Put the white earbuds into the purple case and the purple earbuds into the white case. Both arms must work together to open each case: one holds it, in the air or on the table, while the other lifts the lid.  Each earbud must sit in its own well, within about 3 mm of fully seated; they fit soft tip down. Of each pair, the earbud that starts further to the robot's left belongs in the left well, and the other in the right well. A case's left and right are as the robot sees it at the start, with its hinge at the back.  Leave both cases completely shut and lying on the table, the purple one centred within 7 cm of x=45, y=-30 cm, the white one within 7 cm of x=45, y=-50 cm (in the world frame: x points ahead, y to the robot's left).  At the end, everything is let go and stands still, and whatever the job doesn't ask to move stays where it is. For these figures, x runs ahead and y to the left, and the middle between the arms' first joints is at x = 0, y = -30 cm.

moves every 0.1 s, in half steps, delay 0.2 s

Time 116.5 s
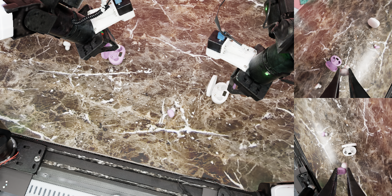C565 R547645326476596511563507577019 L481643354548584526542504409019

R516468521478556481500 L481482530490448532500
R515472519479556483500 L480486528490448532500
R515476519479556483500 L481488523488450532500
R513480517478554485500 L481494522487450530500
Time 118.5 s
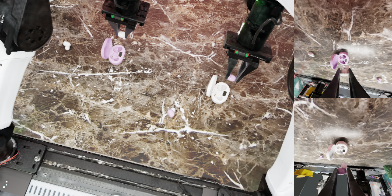C565 R550655335477589462593509465019 L483657368482598491596515476019

R500506508500508506500 L483506496497496505500
R502510508501508504500 L482506494495496505500
R502510506499506504500 L482504494496496507500
R503510505499506504500 L482502494496496507500
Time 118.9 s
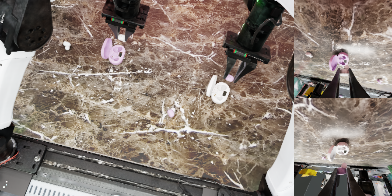C565 R549656336475589462592510462019 L483659368482598491596515476019

R502510506499506504500 L480502495496496507500
R503508505499506504500 L480502495496496507500
R503502503499504504500 L480502495496496507500
R503500505499504504500 L480502493496496507500
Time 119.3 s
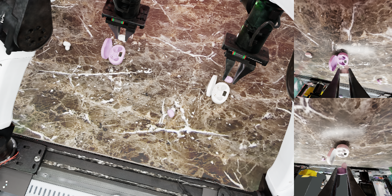C565 R549658336475589462592510462019 L483659368482598491596515476019

R503498503499504504500 L480502493496496507500
R503498503499504504500 L482500494496496507500
R503496503499504504500 L484500494497498505500
R503496503499504504500 L484498494497498505500
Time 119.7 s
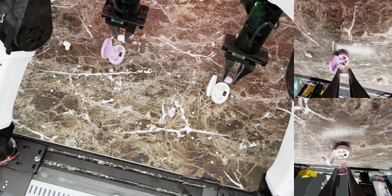C565 R549659336475589462592510462019 L483659368482598490596515477019

R502496501499504504500 L484498494497498505500
R502496501499504504500 L487496497
R502496501499504504500 L487496497
R503496503499504504500 L487496497
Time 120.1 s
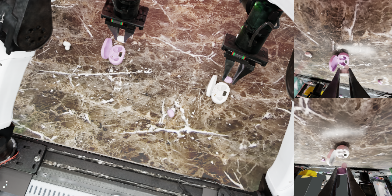C565 R549659336475589462592510462019 L483660368482598490596516477019

R503496503499504504500 L487496497
R503496503 L487496497
R502496501 L487496497
R502496501 L486496495
R502496501 L488496495
R501496502 L490496494
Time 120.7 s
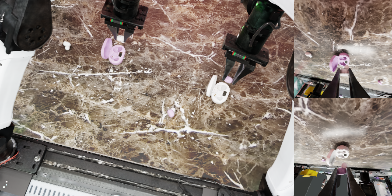C565 R549659336474589462591510461019 L482660368481598490596516478019

R501496502 L495494495
R501496502 L493494498
R501496502 L493494498
R501496502 L495494497
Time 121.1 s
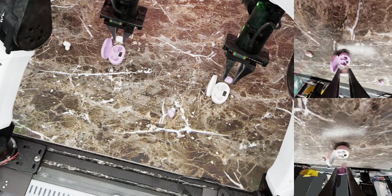C565 R549659336473588462591511460019 L482660368481598489596516478019

R501494502 L495494497
R501494502 L495494497
R501494502 L495494497
R501494502 L495494497
R501494502 L495494497
R501494502 L498494499
R500496500 L498494499
L498494499
L498494501
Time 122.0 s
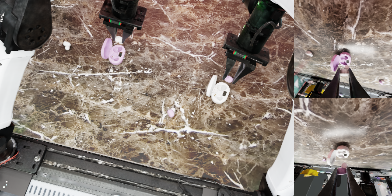C565 R549658337473589462591511460019 L481660367480597488596517478019

L498494501
R498506499 L496500499
R494512500500502500500 L491506498
R494520500 L491514498
R494526500 L497514503
R496532499 L503508510505502497500
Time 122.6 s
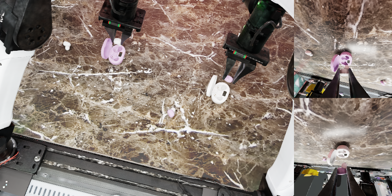C565 R549658337472588462591511460019 L480662366478597486596519477019

R496528499 L505502511507502494500
R496528501 L504504509507502496500
R494528502 L504508507505502497500
R496526499 L504504509505502497500
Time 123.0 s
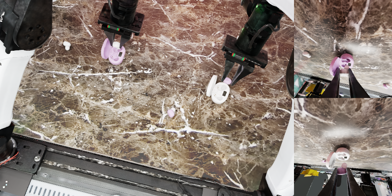C565 R549661337472588462591511460019 L479665366478597486596518478019

R496524499500502500500 L504504509505502497500
R496522499 L504504507505502497500
R496518499 L502502506
R495516497 L504500507505502497500
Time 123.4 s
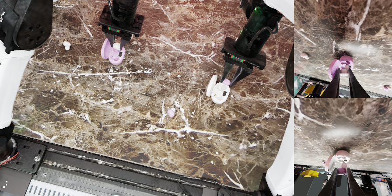C565 R549663337472588462591512459019 L479666366479597487596518478019

R497514497 L504496507505502497500
R497514497 L504494507505502497500
R497512497 L502494508
R497512497 L502492508
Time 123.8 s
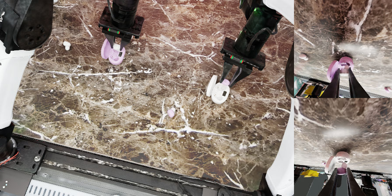C565 R549664337472588462591512459019 L479667366479597487596518478019

R497512497 L502492506
R497512497 L502492506
R497512497 L502492506
R498508499 L503492505
R498506501 L503492505
L503492505
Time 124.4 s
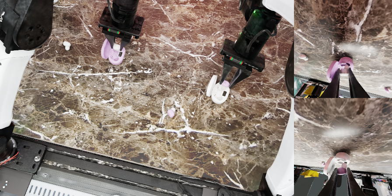C565 R549665336472588462590511459019 L479667366479597487596518478019

L503492505
L502492508
L502492506
L502490506
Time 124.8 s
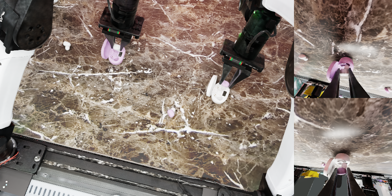C565 R549665337472588463590512459019 L480667366479597487596518478019

L501490504
L501490504
L501490504
L501490504
L501490504
L501490504
L501492504
L501494504
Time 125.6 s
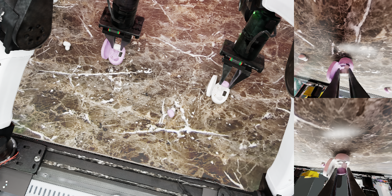C565 R549665337472588463590511458019 L480667367480597488596517478019

L501498502
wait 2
R500502500 L501504502
R498506501 L500506500500498500500
R498510501 L502510501
R498514501 L501516502498494501500
R500514500 L501516502498494501500
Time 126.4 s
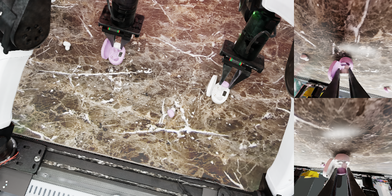C565 R549666336472588462590511458019 L480666367480597489596517478019

R499512502 L500520500498492501500
R499508504 L500520500499492502500
R499506504 L499520498497492503500
R499504502 L499518498497494503500
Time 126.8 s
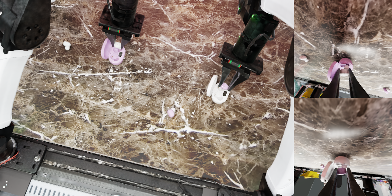C565 R549668336471588462590511458019 L480667368481598490596517479019

L499518498497494503500
L499518498497494503500
L499518498497494503500
L499518498497496503500
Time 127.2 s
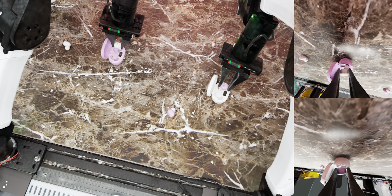C565 R549668337471588462590511458019 L480667368481598490596517480019

L499518498497496503500
L499518498
L499518498497496503500
L499518498497496503500
L499518498497496503500
L499518498
L499516496
L499514498
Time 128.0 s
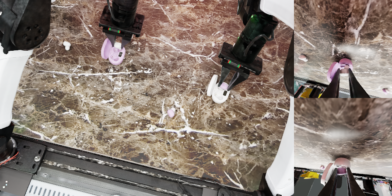C565 R548668337471588463590512458019 L480667368481598490597517481019

L499508498
L501504498
L501504498
L502504499
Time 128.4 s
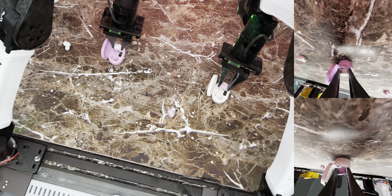C565 R548668337471588463590512458019 L480668367480597489597518481019

L499504498
L499504498
L499504498
L499504498
L499504498
L499504498
L499504498
L499504498
R503498497500500500514 L501502498498500499514
R505498497500500500507 L505500497498500499507
R505498497 L505498497
R506496498 L505498497
R504496501 L506498498
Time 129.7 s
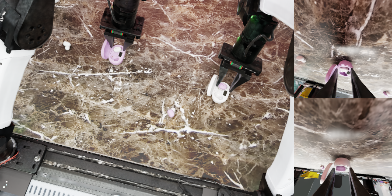C565 R548668336471588462590511458026 L480669367480597489597518481027

R504496501 L506496498
R506490498 L506492498
R506486498 L508486498
R508470500 L508470498
R508454500 L508456498
R514430505 L512436497
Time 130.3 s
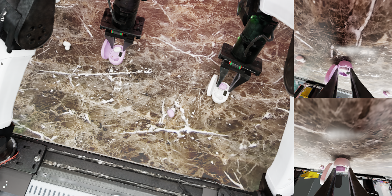C565 R548668336471588462590511458026 L480668368480597488597518481027

R520408511 L515422494
R514418507510488497520 L481430490496504499520
R509436496513476495520 L442448484489510499520
R507456488514470492511 L426464476487514497511
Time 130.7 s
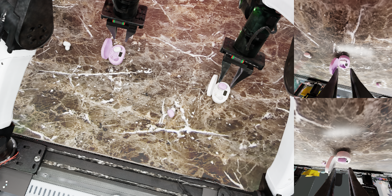C565 R549661338471588462590511458035 L483659370483598491597516482035

R504464491516464492500 L416454487491516490500
R502468491521460493500 L420448494496518485500
R504472493519462493500 L433454495498520484500
R504472493521460493500 L433468497498520484500
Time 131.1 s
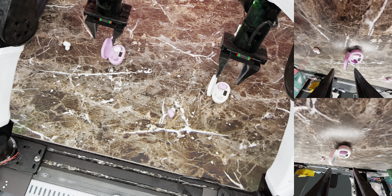C565 R548658337478590462595511471046 L468657367480596482596516478046

R504474499523460494500 L431478497498522484500
R504478501523462494500 L435482496498520484500
R503478503526460495500 L434488501498522484500
R502478506526458495500 L433494503497524482500
